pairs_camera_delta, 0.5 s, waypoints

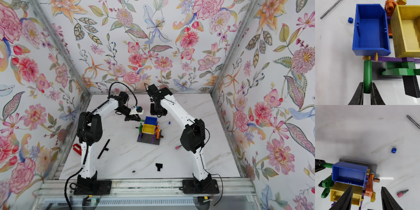R 4 60 874, -5 45 89, 100 5 3, 45. L -135 103 950, 68 55 48, -17 76 -63, 12. Camera 901, 0 -64 -77

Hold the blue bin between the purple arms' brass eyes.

R: position x=+36 y=-39 z=-11 rotation rx=+8.1 ry=-27.8 rz=-17.9 grip=+1 | L: position x=+0 y=+0 z=+0 rotation rx=+0.0 ry=+0.1 rz=+0.0 grip=-12
